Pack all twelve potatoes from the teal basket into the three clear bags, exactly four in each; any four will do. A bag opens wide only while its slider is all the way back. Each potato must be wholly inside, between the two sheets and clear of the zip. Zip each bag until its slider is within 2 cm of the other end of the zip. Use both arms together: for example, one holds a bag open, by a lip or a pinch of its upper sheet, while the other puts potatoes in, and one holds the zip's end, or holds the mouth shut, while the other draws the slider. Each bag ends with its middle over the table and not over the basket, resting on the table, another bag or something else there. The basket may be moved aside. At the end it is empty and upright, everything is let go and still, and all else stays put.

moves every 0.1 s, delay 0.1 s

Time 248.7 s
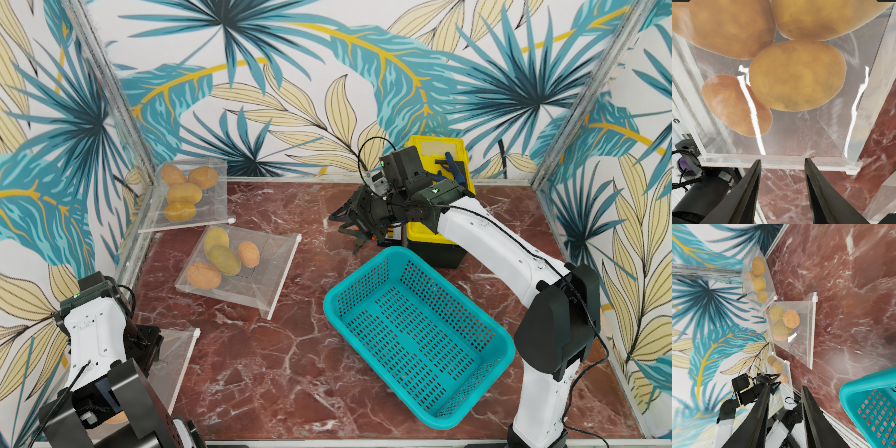C551 R504662380425561526557580479029 L415701314500600495511505599043

L498506500
L498506500
L498506500
L498505500499500500460
L499505499499500500460
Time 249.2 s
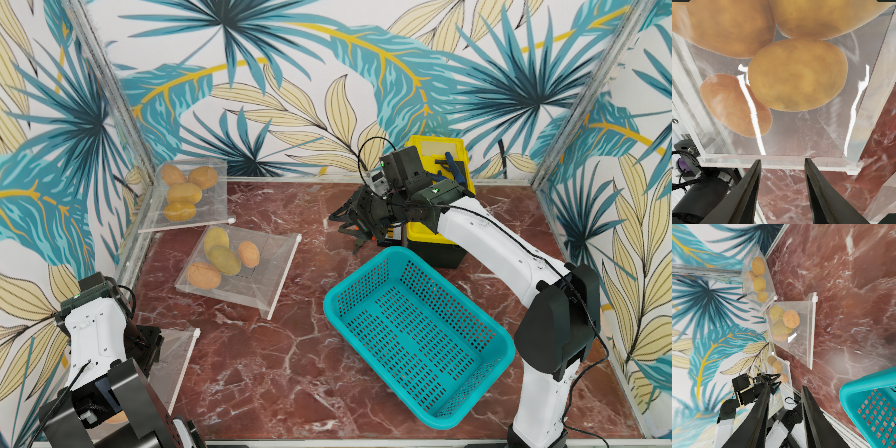C551 R504662380425561526557580479029 L415701315500600496511504599033

L499504497498499500478
L498502497
L498502498
L498502498
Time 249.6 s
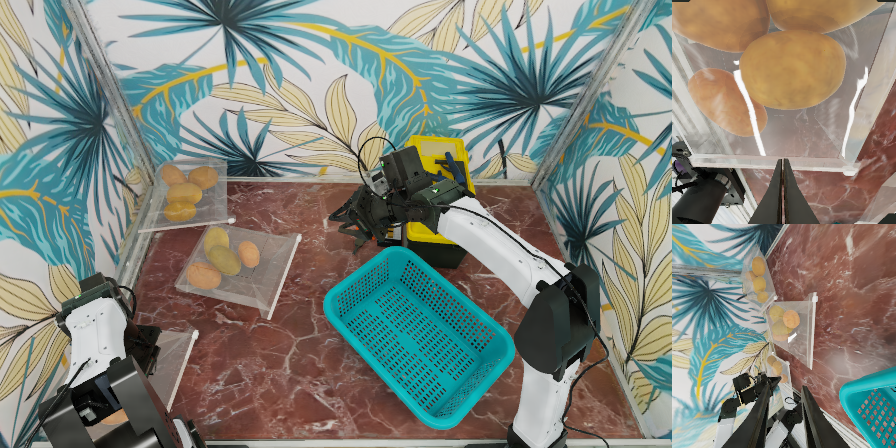C551 R504662380425561526557580479029 L415702315501600496511504599000

L498501498
L498501498
L498501498
L498501498
L498501498
L498501498
L498501498
L498501498
L498501498
L498501498
L497484496499500501514
L496466495499500501510
L489461483500518501518
L483462473501536500509
L481473457500553499517
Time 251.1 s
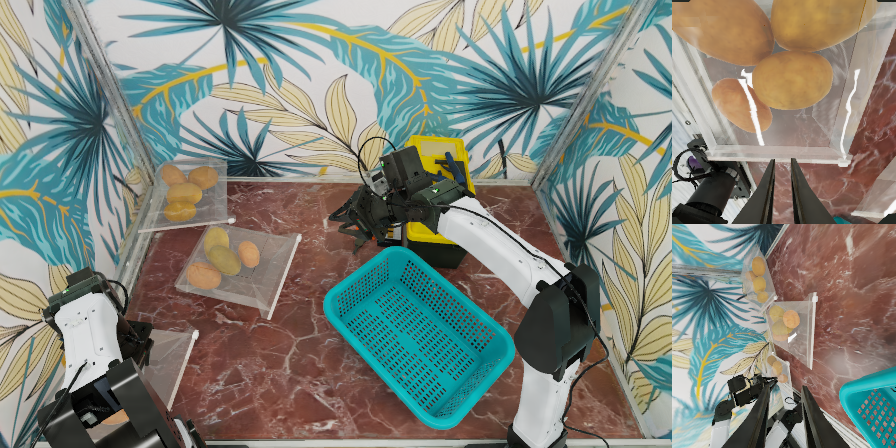C551 R504662380425561526557580479029 L412696313499600496516504599017

L481479452499564498512
L480485450500572498517
L480489449501577498512
L480497445502581498513
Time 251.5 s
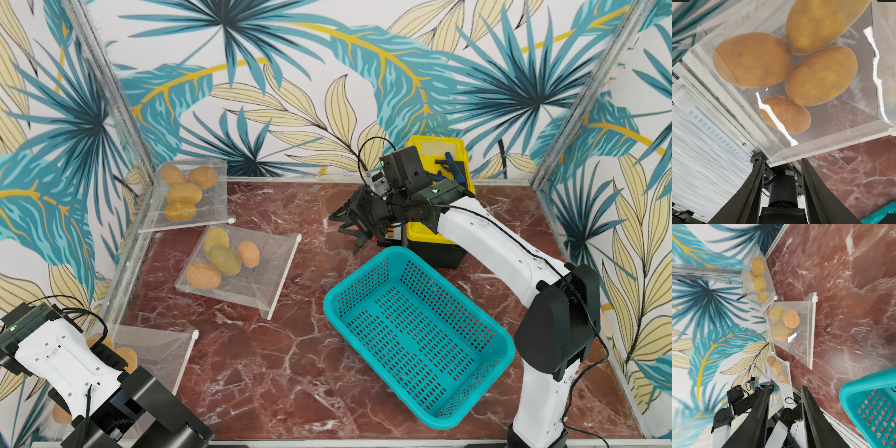C551 R504662380425561526557580479029 L403692297499600495559504581039

L481504440502585498508
L484514442503581498508
L486522445503578498505
L488531460503563500500
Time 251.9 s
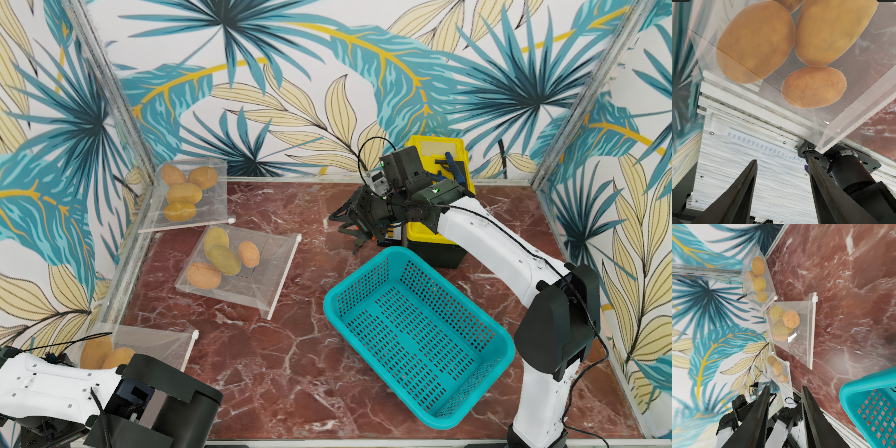C551 R504662380425561526557580479029 L397693282501600495591501541052

L490539476504548501500
L491541491504533502500
L487535503504521505500
L486520513503512507500
